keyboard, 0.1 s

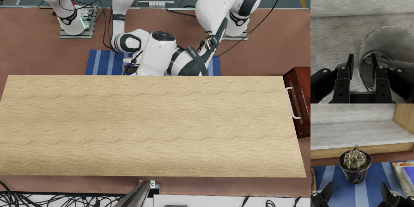R -113 970 370, -13 49 -86, -99 1 16, 86. L -93 682 132, -33 70 -63, -94 -22 25, 30. Camera 1034, -1 95 32, 100 1 0

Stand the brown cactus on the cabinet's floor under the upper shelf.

R> a2 f2 s11 L> d4 r8 w6 x1
